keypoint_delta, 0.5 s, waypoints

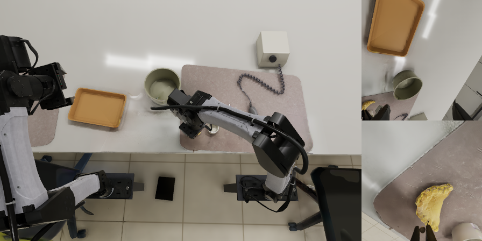R 43 823 220, 0 100 -3, 66 3 75, 5. L -328 554 279, 1 87 49, -25 -47 85, 65. Camera 871, -1 95 30, 100 1 0

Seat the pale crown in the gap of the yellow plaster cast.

R493502500500500512493499506 L500500500501501496499497503
